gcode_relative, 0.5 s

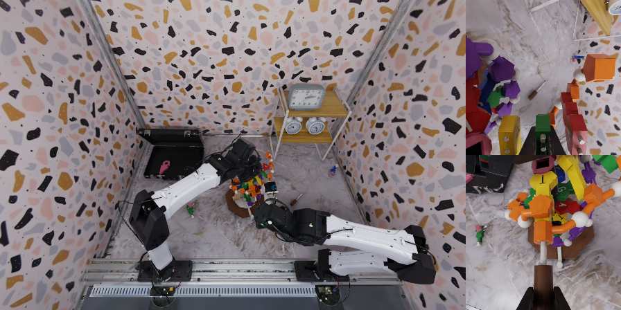R 168 -51 210, 65 30 -69, 21 -95 -21, 16. L 319 -59 237, 39 -62 -68, 16 -68 72, 11. Camera -129 62 879, 64 -2 -77, 0 -100 2

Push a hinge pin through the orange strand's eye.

T1 G91 G1 X-0.6 Y0.2 Z-0.3 A-0.2 B0.1 C0.3 S13.5
T2 G91 G1 X0.3 Y1.4 Z-1.3 A0.3 B0.0 C0.6 S21.9
